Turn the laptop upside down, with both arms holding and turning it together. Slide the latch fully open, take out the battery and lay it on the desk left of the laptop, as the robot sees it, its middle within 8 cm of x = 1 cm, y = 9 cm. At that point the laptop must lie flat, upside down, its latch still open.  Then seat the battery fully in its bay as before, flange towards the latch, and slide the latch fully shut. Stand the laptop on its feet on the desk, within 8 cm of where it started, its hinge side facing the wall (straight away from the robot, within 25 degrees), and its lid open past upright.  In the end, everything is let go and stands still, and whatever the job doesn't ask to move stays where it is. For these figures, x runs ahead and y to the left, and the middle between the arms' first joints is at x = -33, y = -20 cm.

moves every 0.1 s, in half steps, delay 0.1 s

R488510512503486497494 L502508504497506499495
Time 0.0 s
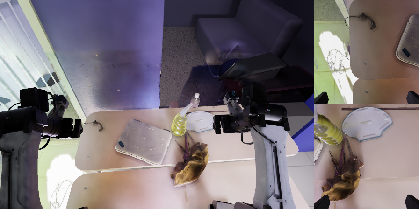C547 R571635347500587548600497505095 L418636340497587549600501505095

R474522522507470495494 L505516507496512495495
R466528532509458492491 L507524510493518494492
R456522540516450491494 L508530514492520492494
R452514545520446491491 L508530514492522491491
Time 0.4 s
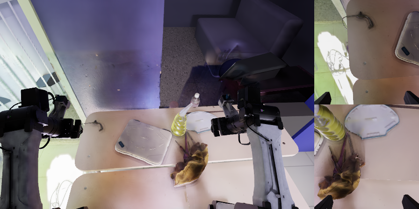C547 R567643350495588546597494522083 L419639341501589546600499498084

R450512545523444492494 L508528514493522490494
R449512544523444492494 L510528513493522490492
R448512542523444492500 L511528511493524490494
R445514539525444493500 L513528510493524490493
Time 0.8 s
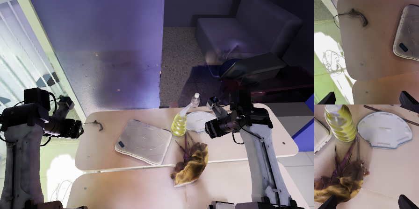C547 R562647354487587548590490542076 L420642343508590543599496490075

R444516537525444493500 L511528511493524490500
R445516534525444493500 L512528508495524489500
R444512532527444493500 L512528508496524486500
R443512531528444495500 L512528508496524486500
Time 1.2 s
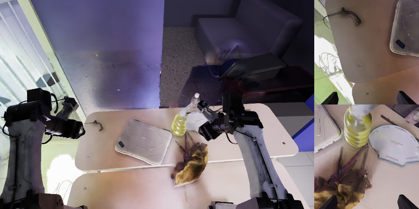C547 R555653358478584550577483562076 L420646344515591540598493480071

R442514527527442493500 L513526510498524486500
R440514523528444495500 L513526510497524484500
R440516521530444494500 L512526508497522484500
R438518518531444496500 L514526507497522484500
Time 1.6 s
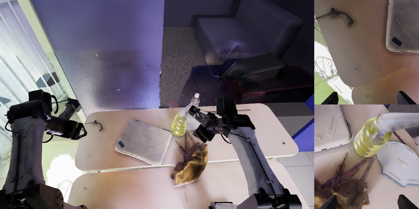C547 R548658360469581550558475577076 L421650346523590537595488471071

R439516515531444496500 L515526504497524484500
R438512513532444497500 L515526504497524484500
R439512511532444497500 L513524505498522481500
R440514506532446497500 L515524504500522480500
